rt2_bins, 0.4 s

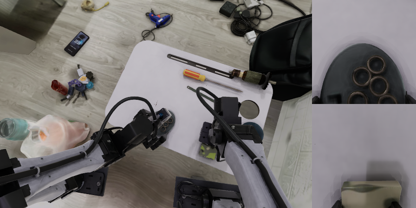R 204 -223 17, 9 -3 -100, -18 -98 1, 47. L 224 -31 15, 45 -48 -75, -73 -68 0, 86. Camera 141 -76 667, 23 9 -97, 12 -99 -6

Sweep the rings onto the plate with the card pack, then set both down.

0 128 128 128 128 127 128 50 128 127 129 127 127 127 0
